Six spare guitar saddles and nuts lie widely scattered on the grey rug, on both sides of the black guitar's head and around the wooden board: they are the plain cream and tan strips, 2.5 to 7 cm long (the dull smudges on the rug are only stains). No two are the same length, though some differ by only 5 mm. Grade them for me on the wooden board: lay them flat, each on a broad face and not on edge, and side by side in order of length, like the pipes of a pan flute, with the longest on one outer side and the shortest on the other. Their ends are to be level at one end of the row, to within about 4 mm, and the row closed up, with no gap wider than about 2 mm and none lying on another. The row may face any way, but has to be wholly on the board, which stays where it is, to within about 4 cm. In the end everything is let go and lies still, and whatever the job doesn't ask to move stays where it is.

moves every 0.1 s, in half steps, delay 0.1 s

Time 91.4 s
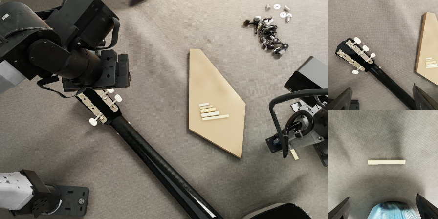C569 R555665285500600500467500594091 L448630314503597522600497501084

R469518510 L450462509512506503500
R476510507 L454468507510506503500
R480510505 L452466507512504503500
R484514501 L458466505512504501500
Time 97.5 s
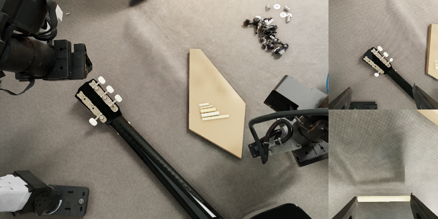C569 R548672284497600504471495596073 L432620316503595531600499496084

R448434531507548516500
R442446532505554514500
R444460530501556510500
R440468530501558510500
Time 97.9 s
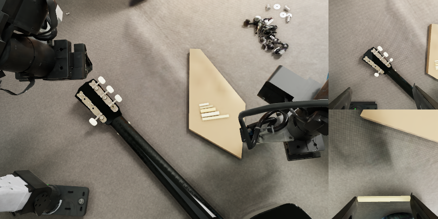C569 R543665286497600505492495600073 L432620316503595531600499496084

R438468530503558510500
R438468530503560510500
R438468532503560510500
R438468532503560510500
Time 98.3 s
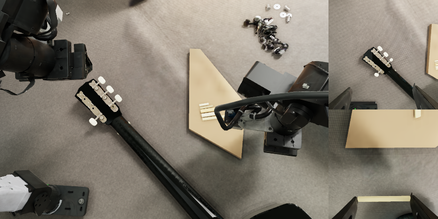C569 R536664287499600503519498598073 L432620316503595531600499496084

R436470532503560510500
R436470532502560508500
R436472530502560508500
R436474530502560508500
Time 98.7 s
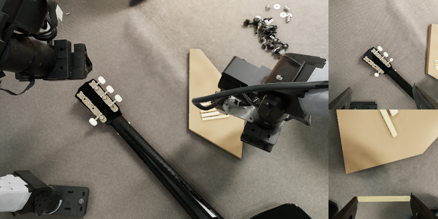C569 R528664290501600501546499589073 L432620316503595531600499496084

R436476530505560510500
R438478530505560510500
R438480530502558508500
R438482530502558508500
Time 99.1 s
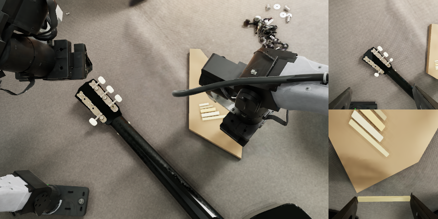C569 R520664293502600500569499572073 L432620316503595531600499496084

R438484530504558508500
R440484526504560506500
R440486526504560506500
R444490526504560508500
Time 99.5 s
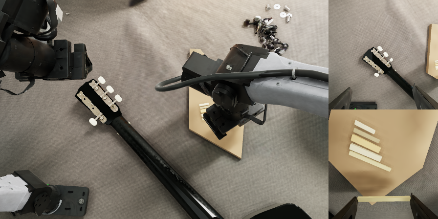C569 R512666295504600498586497551073 L432620316503595531600499496084

R449494523504558508500
R461488520504542508500
R467490516504534508500
R471492516504528508500
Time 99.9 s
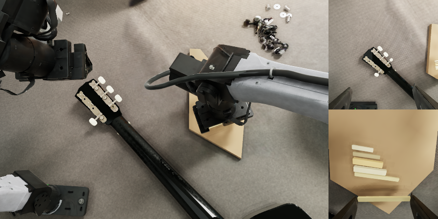C569 R507669297505600497596496528073 L432620316503595531600499496084

R471494516506524508500
R471494514506522506500
R471492516506520508500
R473486518507514510500
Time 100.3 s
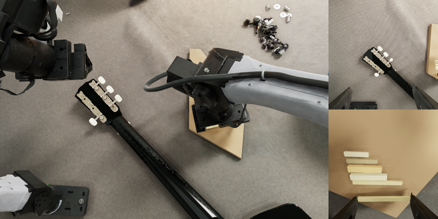C569 R506672297506600496598494516073 L432620316503595531600499496084

R475488518507510510500
R475490516507506510500
R477490515507504510500
R479488515506502508500
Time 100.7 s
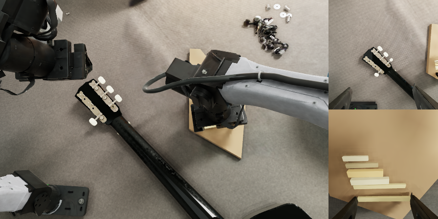C569 R505673297506600496599495512073 L432620316503595531600499496084

R483486513506500508500
R483484513506500508500
R483484513506500508500
R485484513506500506500
R487484511504500506500
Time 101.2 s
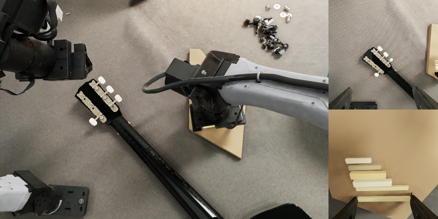C569 R504673297505600496599495511073 L432620316503595531600499496084

R487484511504500506500
R490488507
R494492504
R496494504
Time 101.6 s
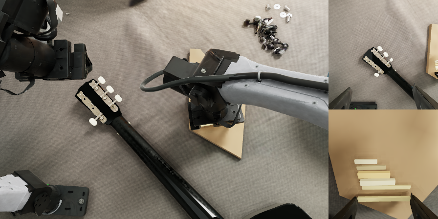C569 R503672298503600497599497511073 L432620316503595531600499496084

R498496502
hold
hold
hold
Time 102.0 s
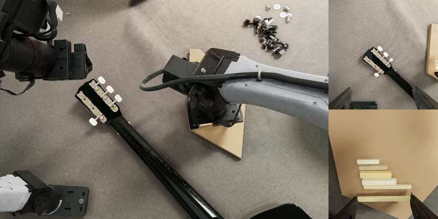C569 R502672298503600498599498511073 L432620316503595531600499496084

R504502504
R508504507500500498500
R510504507
R512504507
R517506509498498496500
R517508509
R515508509
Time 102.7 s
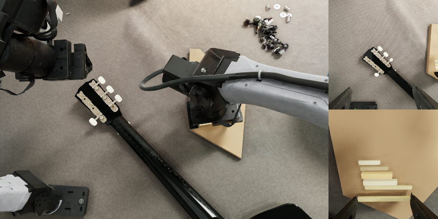C569 R502672299502600498599498511073 L432620316503595531600499496084

R514508505
R512508503
R512508503
R512508503
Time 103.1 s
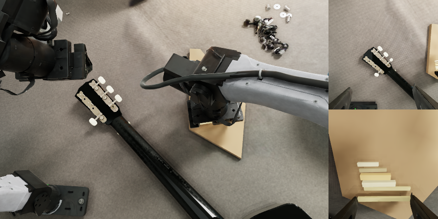C569 R502672299502600498599498511073 L432620316503595531600499496084

R512508503
R510508501
R508508499
R506508498
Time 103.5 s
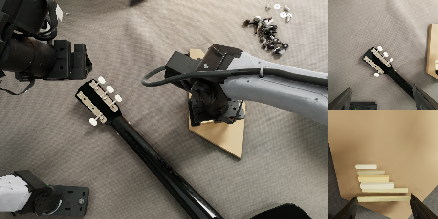C569 R503672300502600498599498512073 L432620316503595531600499496084

R506508498
R504506498
R504506498
R504504498
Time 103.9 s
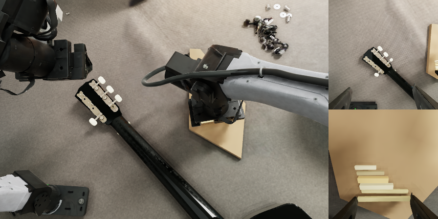C569 R503672300502600498599498512073 L432620316503595531600499496084

R504502498
R504502498
hold
hold
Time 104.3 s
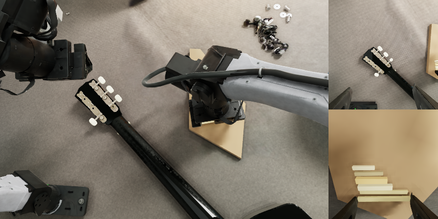C569 R504673300503600497599497512073 L432620316503595531600499496084

hold
hold
R500498500500500500519
R500498500500500500519
R500498500500500500511
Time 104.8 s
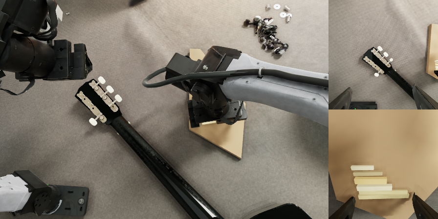C569 R504673300503600497599497512085 L432620316503595531600499496084

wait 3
R492462504506500508500
R487426509511500517500
R483426511511486517500
R481430513511472515500
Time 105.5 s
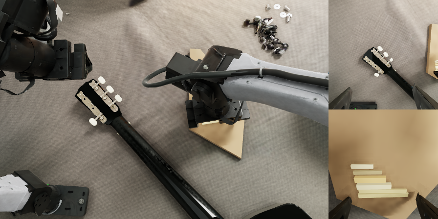C569 R504671300502600498599498513091 L432620316503595531600499496084

R483446511509458511500
R481456513509452509500
R479460513509448509500
R479464513509446509500
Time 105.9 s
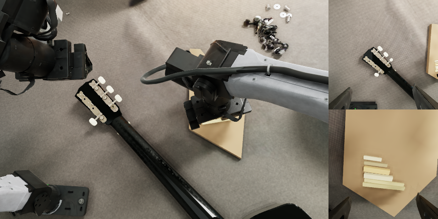C569 R504668300501600499595499530091 L432620316503595531600499496084

R481470513508446507500
R481472513506444508500
R481476513506444506500
R481482513506444506500
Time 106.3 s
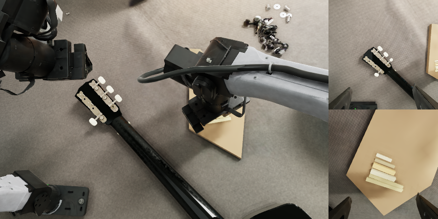C569 R503666300500600500584500553091 L432620316503595531600499496084

R481488513506444504500
R483494511504444504500
R483496511504444502500
R483496511504444502500
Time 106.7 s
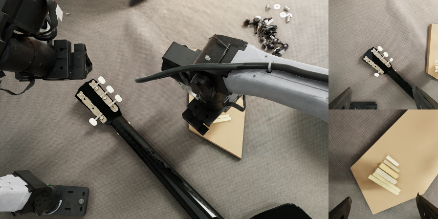C569 R502665301499600500567500574091 L432620316503595531600499496084

R481496511504446504500
R481496511506446504500
R481496511504444504500
R481498511504444502500
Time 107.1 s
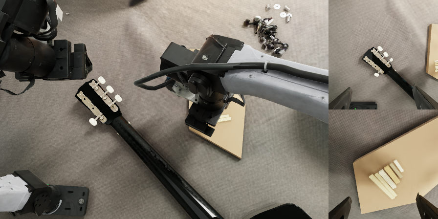C569 R502666301499600500546500589091 L432620316503595531600499496084

R481498511504444504500
R481498511504444504500
R481498511504444504500
R481498511504444504500
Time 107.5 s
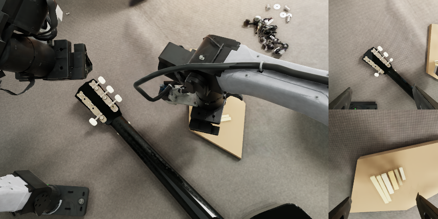C569 R501667302499600500522500598091 L432620316503595531600499496084

R481500511504444502500
R481500511504444502500
R483504509504460504500
R486506507504474504500
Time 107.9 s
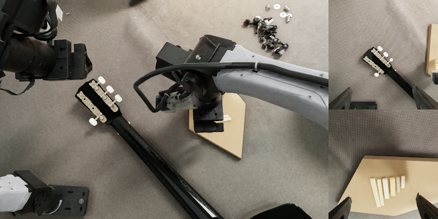C569 R501668303500600500496500600091 L432620316503595531600499496084

R488502505504486504500
R490502505502492502500
R494502502
R492502502
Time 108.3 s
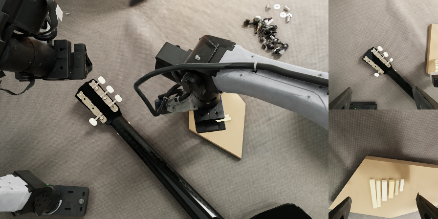C569 R500668303499600501489499599091 L432620316503595531600499496084

R492502502
R492502502
R492500502
R492496502
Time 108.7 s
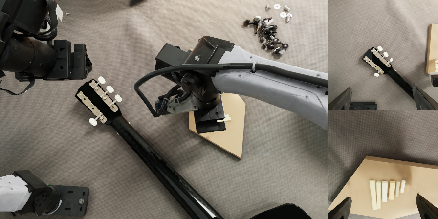C569 R500669303500600500488500599091 L432620316503595531600499496084

R492494502
R494494502
R496496502
R496498500
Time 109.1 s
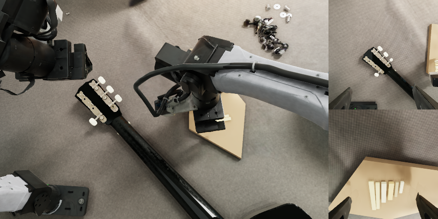C569 R500669304499600501488499599091 L432620316502595531600499496084

hold
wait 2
R500508498
R502514494498502498500
R505520490496502494500
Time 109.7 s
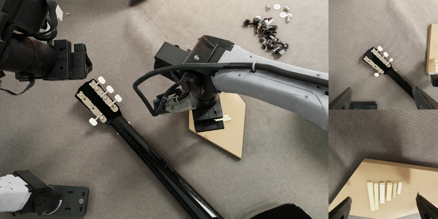C569 R499669304498600502488498599091 L432620316502595531600499496084

R509524489496502492500
R511526489496502492500
R509524489496502492500
R511522487496502492500
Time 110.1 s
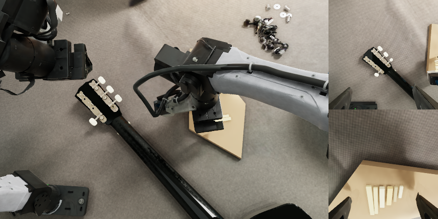C569 R499671304499600501488499599091 L432620316502595531600499496084

R511526487494502492500
R509520487496502494500
R509516489496502494500
R509512489496502494500
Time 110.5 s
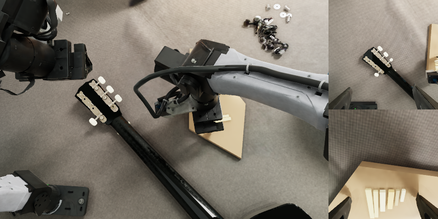C569 R499673304500600500488500599091 L432620316502595531600499496084

R507512490496502494500
R507510490
R505508492
R503504492
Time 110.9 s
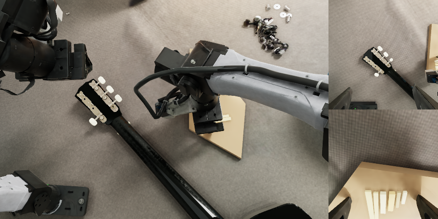C569 R500674304501600500488500599091 L432620316502595531600499496084

R503504492
R504504494
R502504496
R502504496
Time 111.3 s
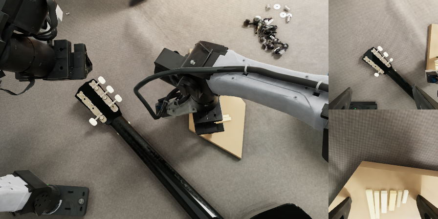C569 R500674304502600500488500599091 L432620316502595531600499496084

R502504496
R502504498
R502504498
R502504498
R502504498
R502504498
R502504498
R502504498
R502504498
R502504498
R502504498
R502504498
R502504498
R502504498
R502502498500500500494
R502502498500500500494
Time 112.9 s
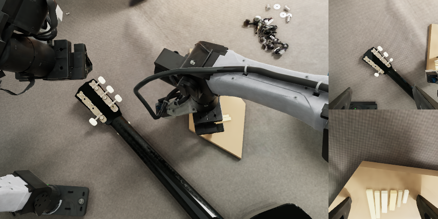C569 R500674304502600500489500599089 L432620316502595531600499496084

R502502498500500500488
R502502496498500500488
R502500494496500500488
R501500492496500500488
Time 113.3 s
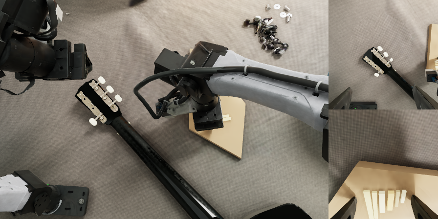C569 R500674304503600502489499599073 L432620316502595531600499496084

R499500492496500500488
R499500492496500502488
R499500490494500502488
R499500490494500502488
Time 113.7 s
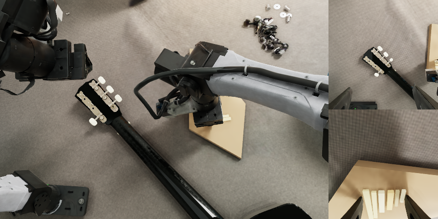C569 R501674305503600502489498599055 L432620316502595531600499496084

R497500490494500502488
R497500490494500502492
R497500490
R498500492
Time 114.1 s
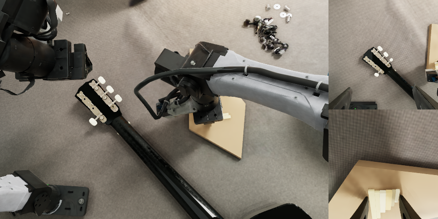C569 R501674304503600502489498599041 L432620316502595531600499496084

R498500492
R498500492
R498500492
R498500492
R498500492
R498500492
R498500492
R498500492
R498500492496500502513
R498500492496500502513
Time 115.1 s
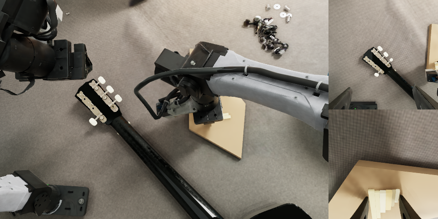C569 R501674304503600501489499599044 L432620316502595531600499496084

R500500496498500500506
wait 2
R496500502
R490454507507500512500
R483410513513500521500
R481368513518500529500
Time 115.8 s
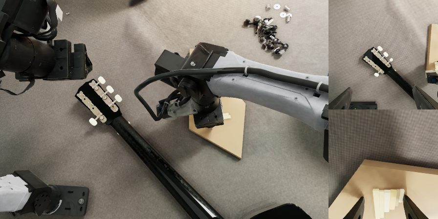C569 R501674303503600499489501599053 L432620316502595531600499496084

R475326520524500539500
R475340522524500535500
R497372510520500527500
R512410501515500517500
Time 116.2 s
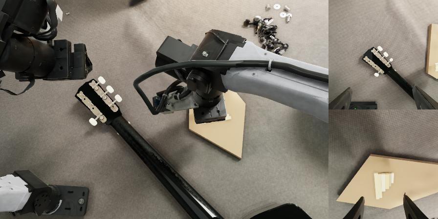C569 R500660302493600504489495599053 L432620316502595531600499496084

R520426497513500513500
R512422503515500515500
R506420506517500517500
R502422508517500517500
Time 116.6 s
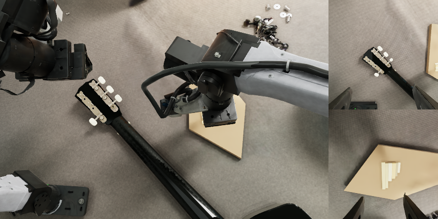C569 R505658299494600503489497599053 L432620316502595531600499496084

R501426510515500517500
R501428510515500517500
R501430510515500517500
R501428510515500517500
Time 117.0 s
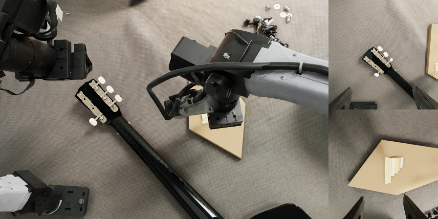C569 R507656298494600503488496599053 L432620316502595531600499496084

R497430514515502517500
R491434517515502517500
R489436519515500515500
R489438519515500515500
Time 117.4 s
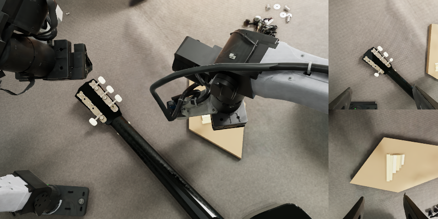C569 R508654297493600503488496599053 L432620316502595531600499496084

R489438519515500515500
R489438519515500515500
R489442519515502515500
R491456517513502511500
R493474514510502507500
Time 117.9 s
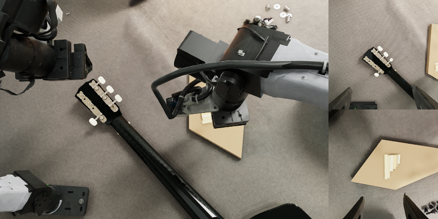C569 R507649297488599506489492599053 L432620316502595531600499496084

R497490510
R501500508
R500500504
hold
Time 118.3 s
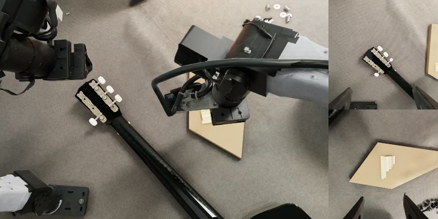C569 R507647298486599509489489599053 L432620316502595531600499496084

hold
hold
hold
hold
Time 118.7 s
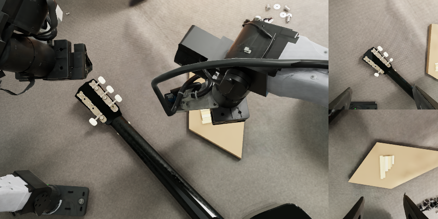C569 R507647299486599510489489599053 L432620316502595531600499496084

hold
hold
hold
hold
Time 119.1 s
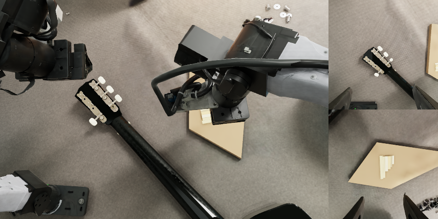C569 R506647299486599510489489599053 L432620316502595531600499496084

hold
hold
hold
hold
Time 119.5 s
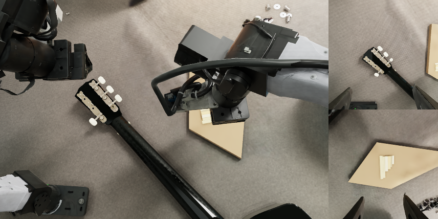C569 R506647299486599510489489599053 L432620316502595531600499496084

hold
hold
